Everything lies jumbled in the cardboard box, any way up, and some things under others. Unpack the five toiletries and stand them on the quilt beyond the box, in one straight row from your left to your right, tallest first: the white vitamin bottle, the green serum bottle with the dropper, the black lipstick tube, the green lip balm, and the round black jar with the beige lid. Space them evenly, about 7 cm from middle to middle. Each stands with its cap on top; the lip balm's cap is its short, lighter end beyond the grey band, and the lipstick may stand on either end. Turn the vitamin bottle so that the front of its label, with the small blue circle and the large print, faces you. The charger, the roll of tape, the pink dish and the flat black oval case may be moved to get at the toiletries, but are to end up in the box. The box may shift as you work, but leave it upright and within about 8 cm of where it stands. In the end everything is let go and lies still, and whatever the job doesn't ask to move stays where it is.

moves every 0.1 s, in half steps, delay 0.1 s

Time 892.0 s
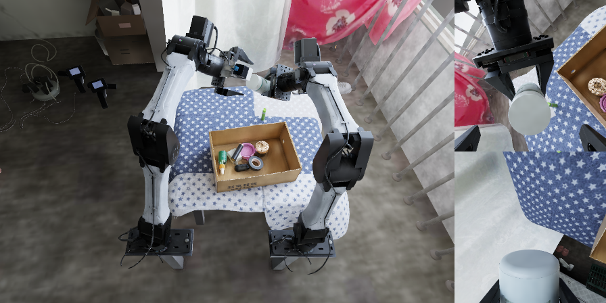C560 R532664412447569550493555417048 L519648403584553513472563428094

R502508500
R502508500
R500508500 L515506513502498500500
R500506500 L529516525504496500500
R500506500 L539524526
R500506500 L539532526
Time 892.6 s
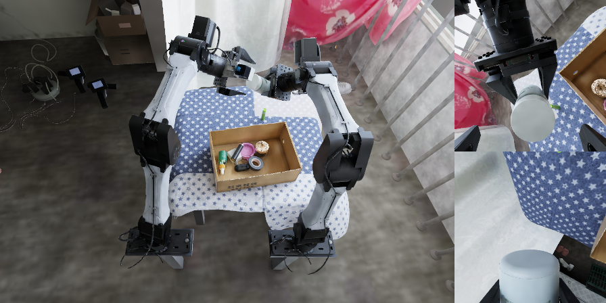C560 R532664412447569550493555417048 L523648404585552514471565430094

R500506500 L526538520496494502500
R500506500 L517540512494496505500
R500506500 L507534511492494505500
R500506500 L501528510494494505500
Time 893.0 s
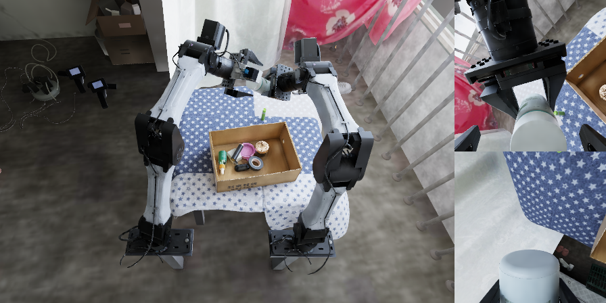C560 R532664412447569550493555417048 L528651405585551513471565430094

R502506500 L497522508494494505500
R502506500 L495520507494494505500
R500506500 L495518507494494505500
R500506500 L495518507494494505500
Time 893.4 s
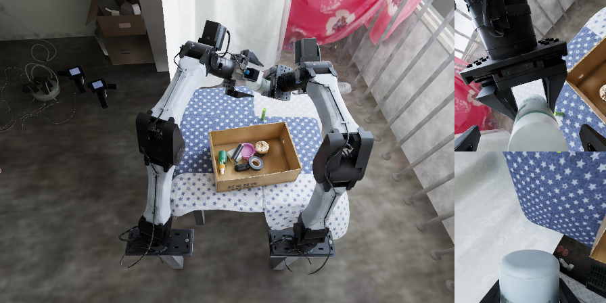C560 R532665412447569550493555417048 L528652405585552513471565430094

L497518506496496504500
L496514504
L498508504
L498504502
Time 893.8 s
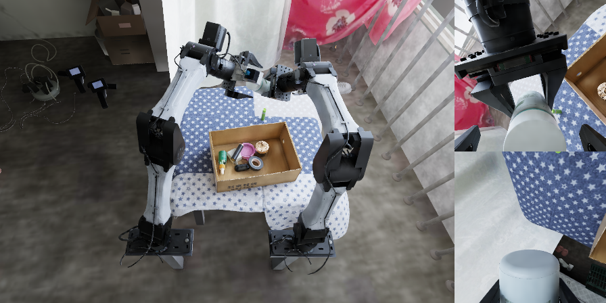C560 R532665412447569550493555417048 L527654406583554514471563428094

hold
hold
hold
L500498500500500500460
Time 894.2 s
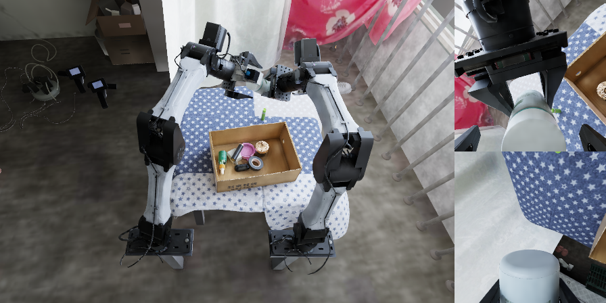C560 R532665412447569550493555417049 L527654406583554514471563428085

L500498500500500498460
L500498500500500500460
L500498500500500500460
L502496500502500498460
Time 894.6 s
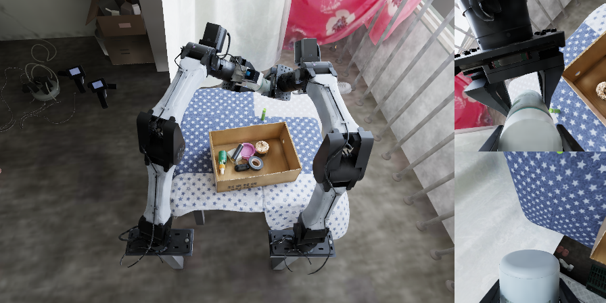C560 R533665413447569550493555417049 L527655406583554513471562427048

L500496500502500498460
L500496500502500498460
L500494498
R500498496498500500525 L502492498
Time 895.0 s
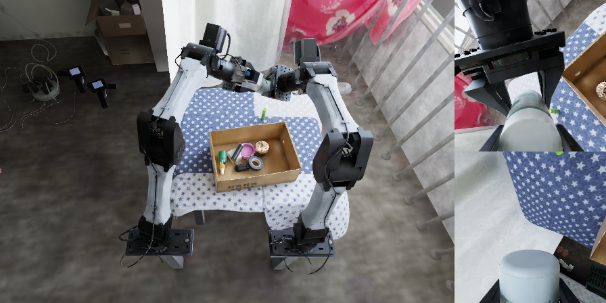C560 R533665413448569550493555417049 L527655406583554513471562427048

R500500496498500500525 L502492498
R498498496498500500522 L500490498
L498490498
R517488468495496492500 L470506505488488505490
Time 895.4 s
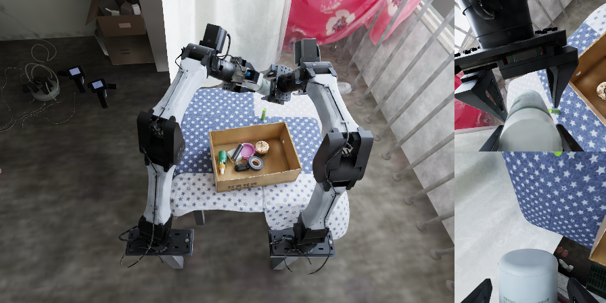C560 R533666412448570549493554416072 L528656406583554513472562427048

R536478438492490485500 L445522512475478511490
R545486431506484457500 L422550528454450519490
R552492437522480434500 L404572546440424526490
R542518440531472406500 L403588552433408529490
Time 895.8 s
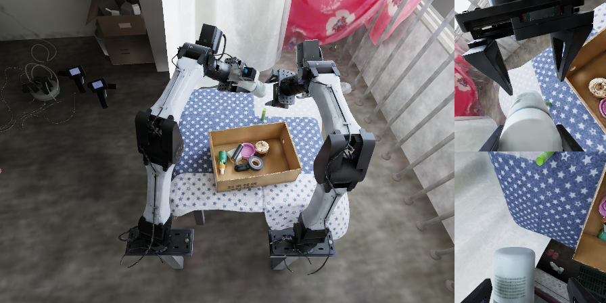C560 R538666404458578547510555417072 L518661411575563521486546412048

R532552442529468389500 L408602547429402529490
R518578442521464383500 L410608543430400527490
R519582444515462384500 L408616543432396527490
R521574446511464388500 L402622546434394527490
